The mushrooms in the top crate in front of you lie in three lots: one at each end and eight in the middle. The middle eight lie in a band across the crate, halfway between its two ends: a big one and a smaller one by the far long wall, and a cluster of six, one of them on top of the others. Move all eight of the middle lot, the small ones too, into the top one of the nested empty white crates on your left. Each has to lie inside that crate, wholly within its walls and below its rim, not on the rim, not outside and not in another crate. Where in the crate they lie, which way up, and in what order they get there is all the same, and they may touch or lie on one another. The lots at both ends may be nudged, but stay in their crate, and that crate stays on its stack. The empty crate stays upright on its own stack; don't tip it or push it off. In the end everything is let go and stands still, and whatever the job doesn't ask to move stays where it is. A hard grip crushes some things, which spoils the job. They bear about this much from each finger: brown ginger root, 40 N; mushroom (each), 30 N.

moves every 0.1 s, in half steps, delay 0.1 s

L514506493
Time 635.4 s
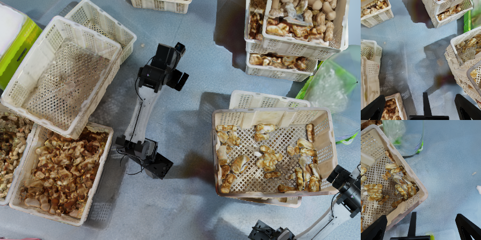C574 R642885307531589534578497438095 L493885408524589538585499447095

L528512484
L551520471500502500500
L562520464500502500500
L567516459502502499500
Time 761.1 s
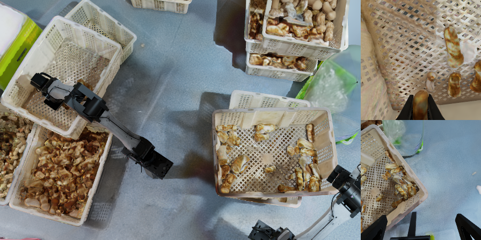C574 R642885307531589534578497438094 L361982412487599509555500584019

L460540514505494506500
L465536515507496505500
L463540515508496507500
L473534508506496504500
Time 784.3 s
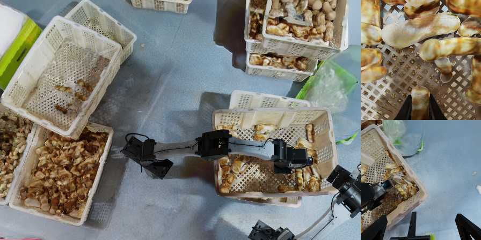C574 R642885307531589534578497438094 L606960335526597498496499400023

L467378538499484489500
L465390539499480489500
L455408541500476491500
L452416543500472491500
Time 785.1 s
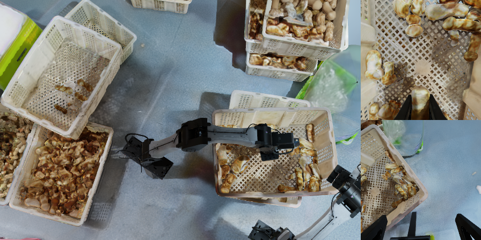C574 R642885307531589534578497438094 L586938346526597504515500401023

L445432548501468488500
L445436548503468488500
L442442550503468488500
L439444549501468488500
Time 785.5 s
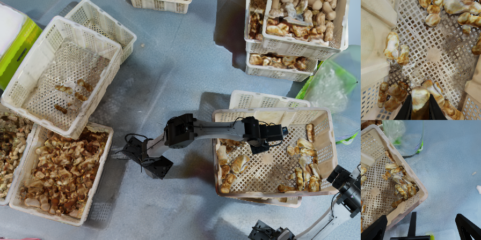C574 R642885307531589534578497438094 L574932353526596508529500404023

L440446551501466488500
L440448551503468488500
L437454550504468489500
L435458549503468492500
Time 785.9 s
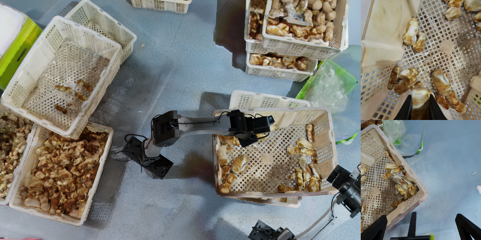C574 R642885307531589534578497438094 L562927360525596512542500409023

L436460551503468492500
L434462552503468492500
L431464551503468492500
L430466549505470491500
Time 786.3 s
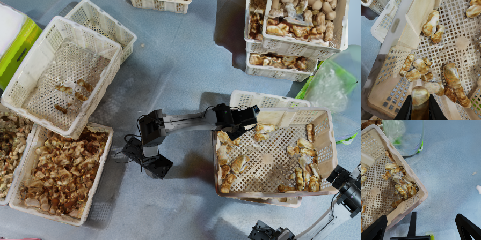C574 R642885307531589534578497438094 L550924367523596515555500416023

L430468549505470491500
L430470549504470494500
L428472550504470494500
L428476550504470494500
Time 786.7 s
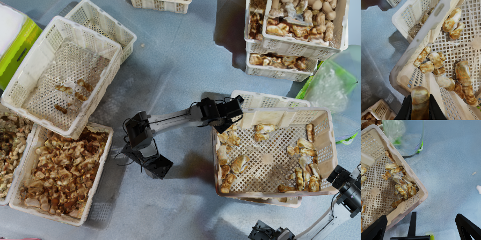C574 R642885307531589534578497438094 L539922373522596519565500424023

L426480549504470494500
L428480548504472494500
L429482547505472496500
L429486547505474496500
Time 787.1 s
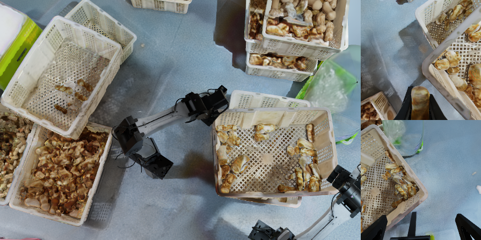C574 R642885307531589534578497438094 L525921381519596522576500435023

L428488545505476496500
L428490545505478496500
L432492543505478496500
L434494543504480494500
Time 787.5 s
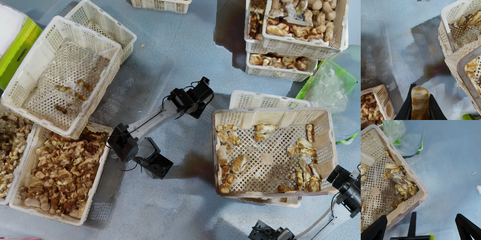C574 R642885307531589534578497438094 L509921389514595526587501451023

L434496543504482494500
L435496544504482494500
L437496545505484493500
L440496546505484493500
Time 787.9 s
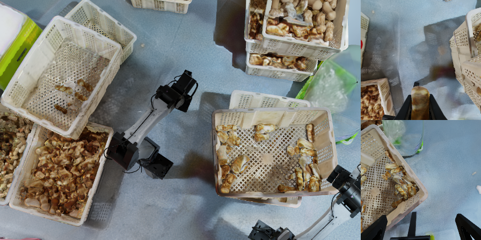C574 R642885307531589534578497438094 L497923395510596527593501463023

L441496548508484494500
L443494552508484494500
L444496554510484493500
L442498554510484493500
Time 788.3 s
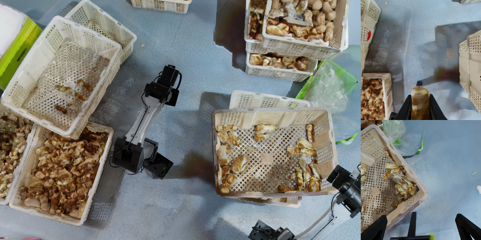C574 R642885307531589534578497438094 L482925401505596527598501478023

L441502557508486494500
L440502560509486496500
L439504562509486496500
L439504562511484495500
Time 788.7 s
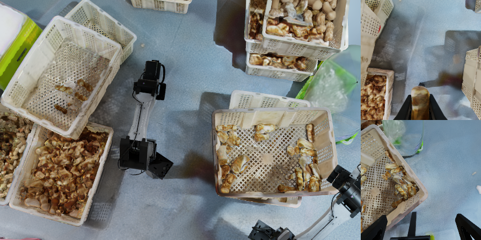C574 R642885307531589534578497438094 L470928407502596527600501491023

L437504563512484497500
L436504566512482497500
L433504569512482497500
L432502572513482498500
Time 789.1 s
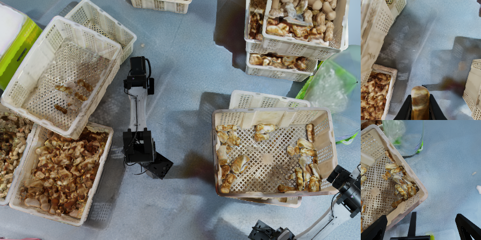C574 R642885307531589534578497438094 L458933412498597525600500505023

L428496577515482499500
L426488582518482500500
L424488583520480499500
L422490584518480500500
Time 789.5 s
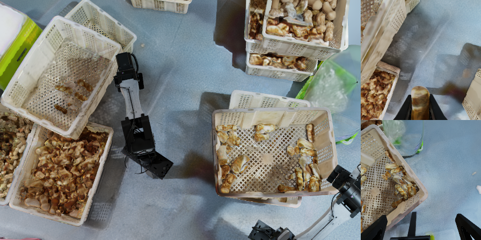C574 R642885307531589534578497438094 L446937418495597524598500517023

L423494581518480500500
L421496580516478501500
L418498579517478503500
L416498580517476503500
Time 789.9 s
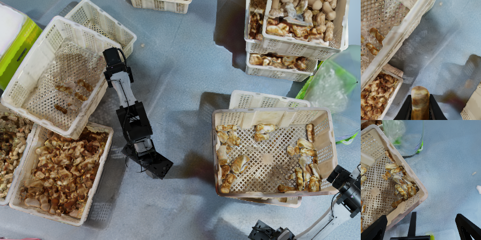C574 R642885307531589534578497438094 L435940424493597524596500527023

L414500579517474503500
L413502577515472504500
L409504574515472504500
L408508573513470505500
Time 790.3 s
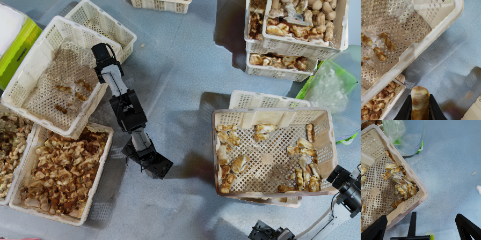C574 R642885307531589534578497438094 L423945432490597524592499540023

L407512571513470505500
L409514570512470506500
L410518567512470507500
L409522565511470508500
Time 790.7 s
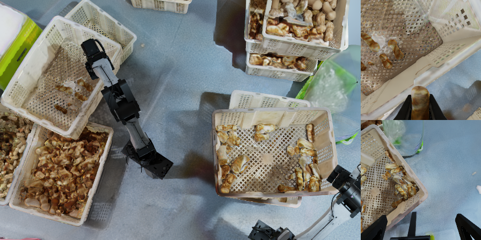C574 R642885307531589534578497438094 L411950439487597523586499552023

L408524564511468508500
L408528564510468506500
L411532560510468506500
L414538557510468506500
